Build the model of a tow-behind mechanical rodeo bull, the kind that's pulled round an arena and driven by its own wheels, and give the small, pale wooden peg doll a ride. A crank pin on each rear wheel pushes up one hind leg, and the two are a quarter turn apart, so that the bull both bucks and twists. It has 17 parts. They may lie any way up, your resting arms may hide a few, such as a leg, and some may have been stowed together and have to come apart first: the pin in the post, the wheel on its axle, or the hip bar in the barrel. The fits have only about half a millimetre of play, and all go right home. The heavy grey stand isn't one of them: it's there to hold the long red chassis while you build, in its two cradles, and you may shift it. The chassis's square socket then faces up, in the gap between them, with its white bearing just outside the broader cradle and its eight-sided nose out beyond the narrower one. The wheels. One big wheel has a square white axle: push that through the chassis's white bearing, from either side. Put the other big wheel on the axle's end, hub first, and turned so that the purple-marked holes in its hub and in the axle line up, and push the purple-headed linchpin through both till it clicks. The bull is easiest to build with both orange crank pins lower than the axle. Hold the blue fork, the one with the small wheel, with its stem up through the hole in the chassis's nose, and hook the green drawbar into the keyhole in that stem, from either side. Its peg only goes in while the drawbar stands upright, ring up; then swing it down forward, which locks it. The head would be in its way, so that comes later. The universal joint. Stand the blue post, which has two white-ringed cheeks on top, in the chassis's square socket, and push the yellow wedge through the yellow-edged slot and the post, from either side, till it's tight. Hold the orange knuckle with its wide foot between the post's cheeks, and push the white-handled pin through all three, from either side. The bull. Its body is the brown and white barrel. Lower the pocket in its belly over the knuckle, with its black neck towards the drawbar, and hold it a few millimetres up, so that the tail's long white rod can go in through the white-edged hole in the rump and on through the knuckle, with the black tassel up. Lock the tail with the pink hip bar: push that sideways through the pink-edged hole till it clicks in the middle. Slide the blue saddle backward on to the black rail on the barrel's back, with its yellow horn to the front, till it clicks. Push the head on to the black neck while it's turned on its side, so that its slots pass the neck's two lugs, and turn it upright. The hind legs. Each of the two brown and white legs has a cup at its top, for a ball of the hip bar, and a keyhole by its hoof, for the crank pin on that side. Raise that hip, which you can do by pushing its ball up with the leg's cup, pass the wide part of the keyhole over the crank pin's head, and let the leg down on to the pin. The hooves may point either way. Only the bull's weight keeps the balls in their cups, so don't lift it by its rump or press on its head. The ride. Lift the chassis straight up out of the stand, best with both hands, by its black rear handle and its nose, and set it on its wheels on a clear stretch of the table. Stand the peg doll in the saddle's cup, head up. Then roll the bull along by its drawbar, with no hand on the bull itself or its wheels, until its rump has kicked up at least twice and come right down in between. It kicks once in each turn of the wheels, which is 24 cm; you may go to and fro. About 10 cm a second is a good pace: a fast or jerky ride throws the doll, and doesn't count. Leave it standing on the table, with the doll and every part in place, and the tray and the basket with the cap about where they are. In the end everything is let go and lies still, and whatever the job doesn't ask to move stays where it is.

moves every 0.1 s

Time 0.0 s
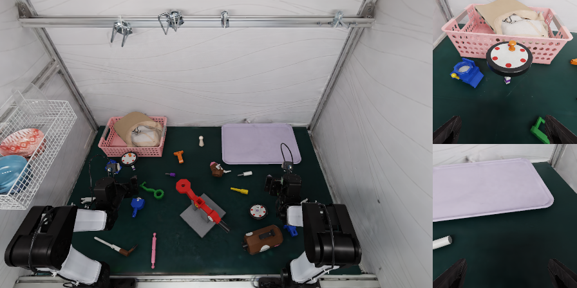C549 R569707381510549587599503487091 L406705380491543590599498510090

L521503488498507500473
L542506477497514500473
L560507464496519500486
L564505459497519500500
L562503461498518501500
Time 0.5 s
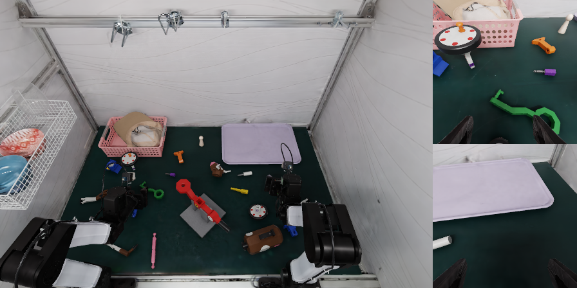C549 R569707381510549587599503487091 L423708370508547588600498492064

L558503464498516501500
L554503466498515501500
L553503467498514501500
L553503467499514501500
L554502468499515501500
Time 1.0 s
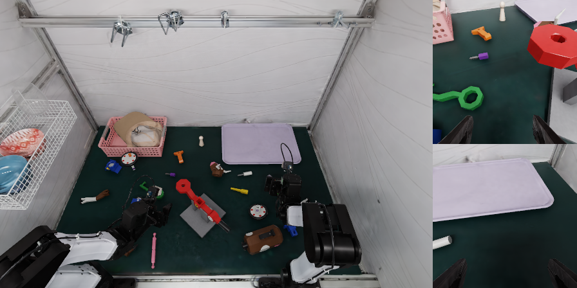C549 R569707381510549587599503487091 L452709353536548580592499460064

L555501468500515500500
L557500470500515500500
L562498471501516500500
L565493474502516498500
L556492482503514497500
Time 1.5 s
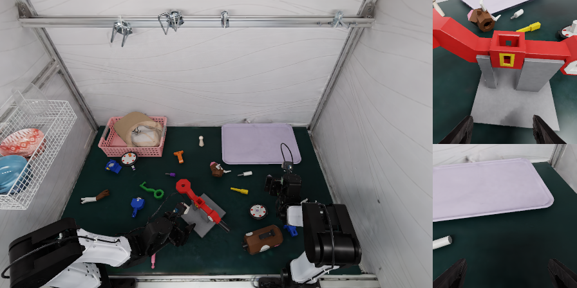C549 R569707381510549587599503487091 L477712337555552565576500435064

L547493489503512497500
L529492500503506497500
L518492507503502497500
L510492507502500497500
L506495505
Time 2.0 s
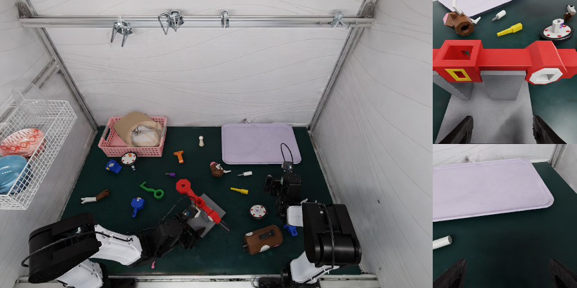C549 R569707381510549587599503487091 L484713335559552562573500431064

L506494504
L506494503
L506494503
L506493503
L505494503
L505494503
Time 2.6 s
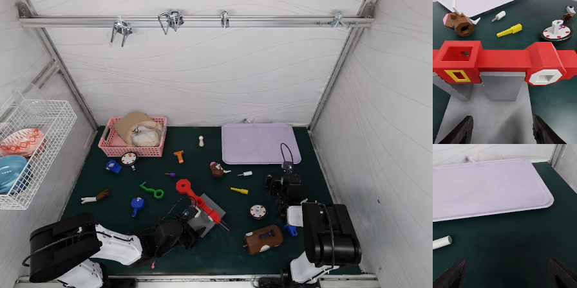C549 R569707381510549587599503487091 L485713336559551562572500431064

L505494502
L504495502
L503496502
L501498501
hold
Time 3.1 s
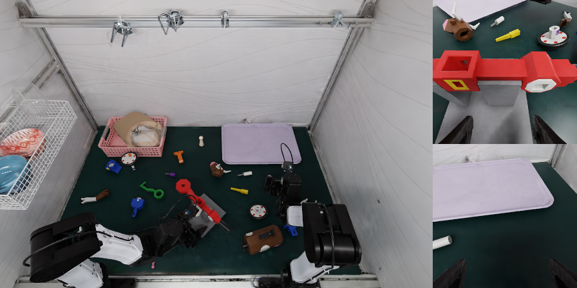C549 R569707381510549587599503487091 L486711336560550562572500431064

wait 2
L507503510501501500500
L515506519502501500500
L520510524
L521511522
L514508514501501499500
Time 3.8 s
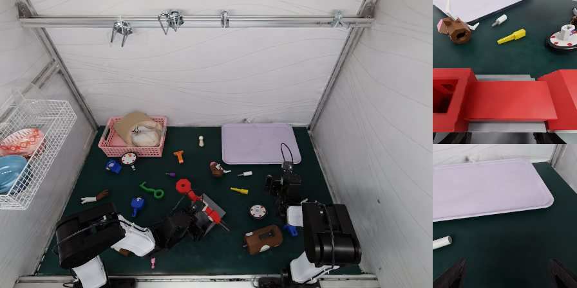C549 R569707381510549587599503487091 L491715343559550563573502431064

L508507509500500499500
L504503504
L502503503
L500502501499499500500
L499502500
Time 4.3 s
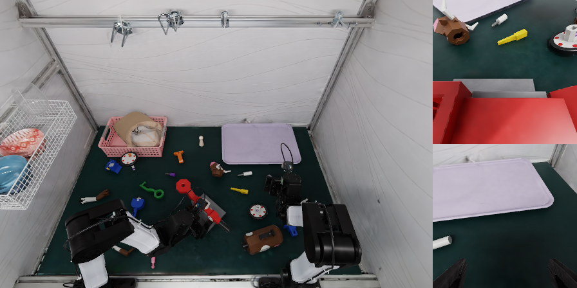C549 R569707381510549587599503487091 L493717346559550563573501431064

L500502500
L499503499
L499503499499500501460
L499503499499500501460
L499503499499500501460
L496503501500498502463
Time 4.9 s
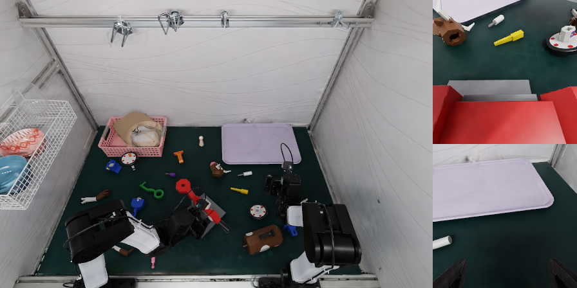C549 R569707381510549587599503487091 L494717345561550562571500430038

L496503501500498502463
L496503501500498501463
L496503501
L496503501
L496503501
L496503501
L496503501
L496503501
L496503501
L496503501
L496503501
L497502501
L497503501
L497502501
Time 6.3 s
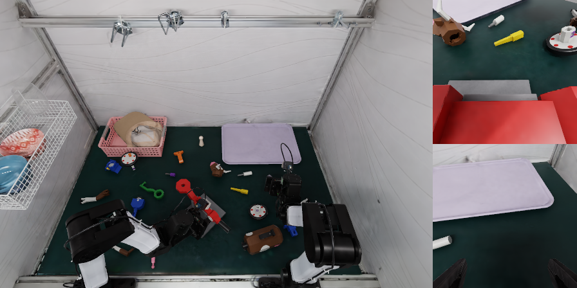C549 R569707381510549587599503487091 L494717345561549562572500430038

L497502501
L492501504500492501490
L488500507500485501490
L481500511500477501490
L475501514500470501490
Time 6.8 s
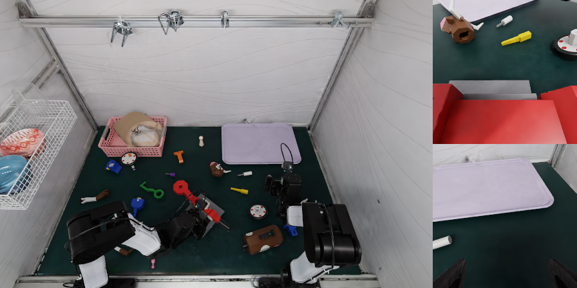C549 R569707381510549587599503487091 L492717345554549568578500438038

L472501515500468501490
L469502516499466501490
L468502516499467501490
L467502515500468501490
L471502513500474501490
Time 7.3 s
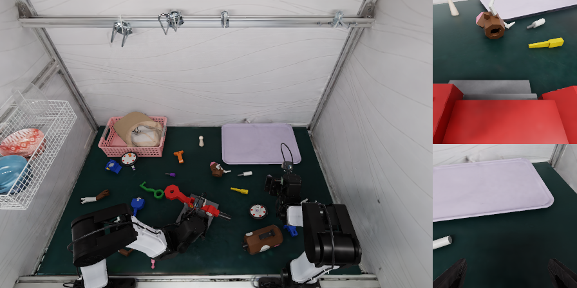C549 R569707381510549587599503487091 L489717348533549581592500462038

L476502511500479501490
L483501508500486500490
L489500506500492500490
L490500505500494500490
L490500504500494500490
L490500504500494500490
L490500505500494500490
L490500504499494500490
L490500504499494500490
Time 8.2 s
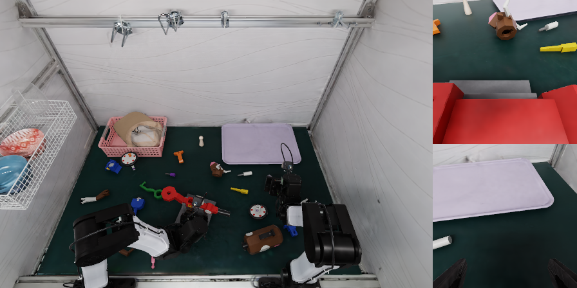C549 R569707381510549587599503487091 L487717349527548583595500469038

L490500504500494500490
L491501504500495500490
L492500503500496500490
L493500503500497500490
L494500503500497500490
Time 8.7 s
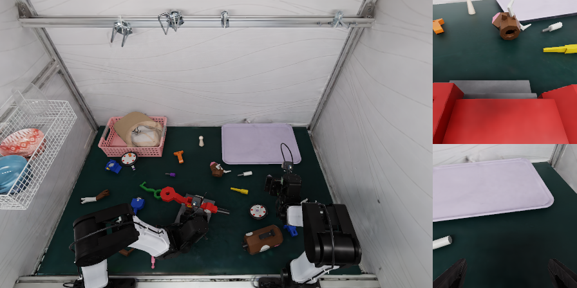C549 R569707381510549587599503487091 L486717350525548584596500471038

L494500503
L494500503
L495500502
L495500502
L495500502
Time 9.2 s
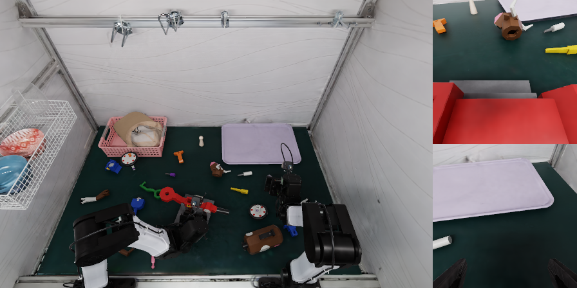C549 R569707381510549587599503487091 L486717350524548584596500473038

L496501502
L496501502
L496500502
L496501502
L496501502
L496500502
L496500502
L496501502
L496501502
R491508489491483498500 L498500501500500501515
R483516479483466496500 L500500501500500501515
R479505467484453498500 L494498494499499502514
R475489460488446502500 L495495484499501503500
R473468455498448507500 L495492482499502503500
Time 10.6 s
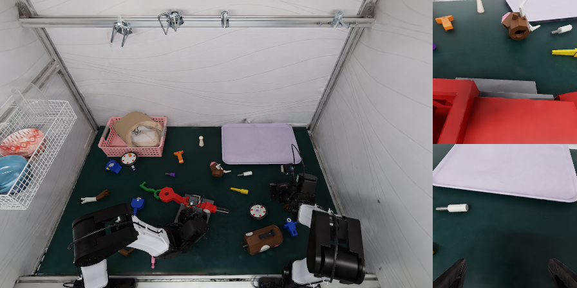C549 R568707373481560578597501523091 L483717350520549585598498478052

R471457452504451511500 L496490480500504504500
R470443448513456515500 L498490482500506504500
R470432446519460519500 L499490482499506504500
R475429452522469518500 L500490481499508504500
R480430459524477516500 L500489481498509504500
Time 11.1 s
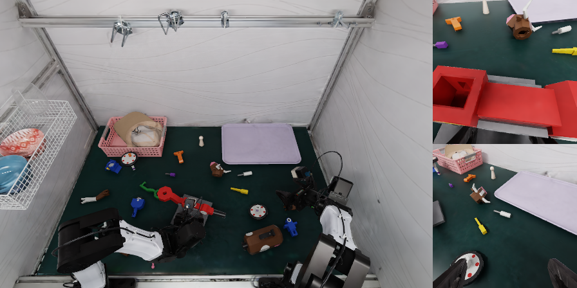C549 R566687360446544571581503559091 L481714346519549585598499479053

R491460480514490508500 L495488476496511505495
R503487498503500500500 L491487472494513507495
R502499503498502500500 L478483461489518511500
R501500501498501500500 L469482452485523515500
L483475442475537515500
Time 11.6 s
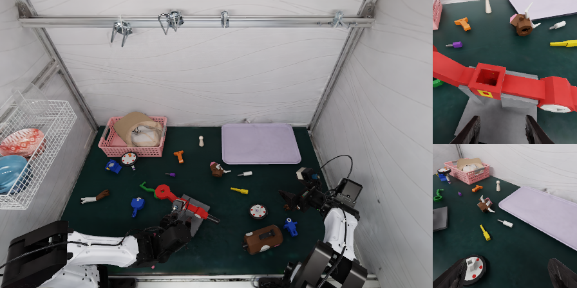C549 R566679356441535573577498563091 L469704337523555580596501471048

R498499499 L507474434464551514500
R498499499 L557475457467556505500
R498499499 L596473479473556495500
R498499499 L603485484474554494500
R498499499 L595491480472552495500
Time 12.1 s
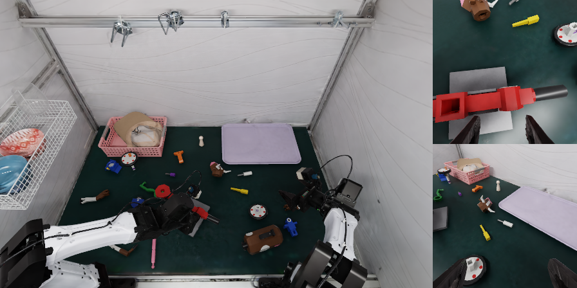C549 R566679356441535573577498563091 L484697337540580546580494440048

R498499499 L590488480475549494500
R498499499 L592486485477545492500
R499498500 L591496493483538491500
L586506496487532492500
L579508497490527492500
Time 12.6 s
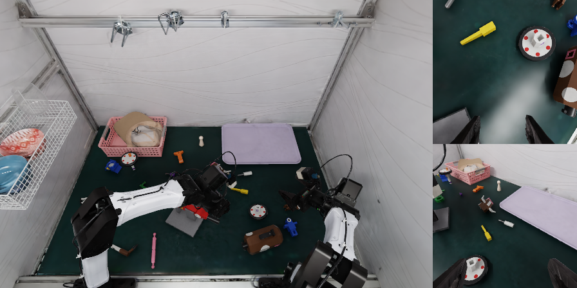C549 R566678356441535573577499563091 L510702347544588517563483425048

L577506498491525491500
L568498495493522489500
L558494491494520489500
L548490484495519488500
L545488483496518488500
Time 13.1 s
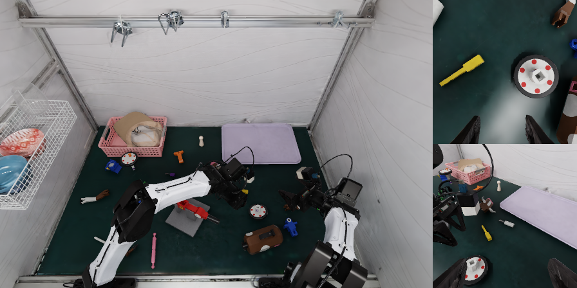C549 R566678356441535572577499563091 L525708355544589513560481422048

L541489478496518488500
L540489475496518487500
L537490473496518488500
L537489472496518488500
L537486473497518487500
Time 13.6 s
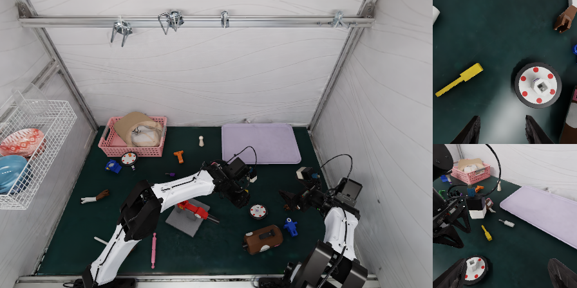C549 R566678356441535572577500563091 L528710357544589512560481422048

L534485473497518487500
L533484473497517487500
L533484473497517487500
L533484473497517487500
L533484473497517487500
L531485475497516488500
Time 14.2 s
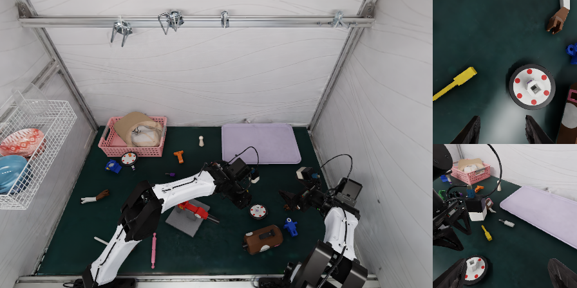C549 R566678356441535572577500563091 L531708355548587511555480419048

L525487478496514490500
L516492484495510492500
L508497489495506495500
L504500492495504497500
L501501494496502498500
